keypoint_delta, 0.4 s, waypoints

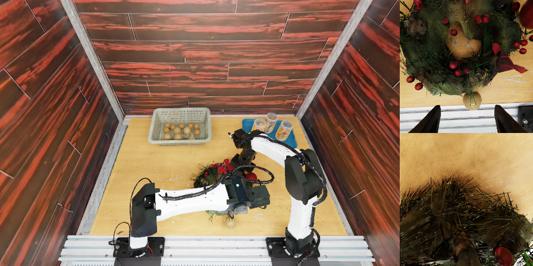R 176 825 422, -18 97 -18, 79 3 -62, 0. L 106 733 252, 3 95 32, 100 -2 -3, 66. Camera 892, -1 77 64, 100 1 0

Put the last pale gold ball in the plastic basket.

R502528502509503500516501495 L516525463495501507486495503
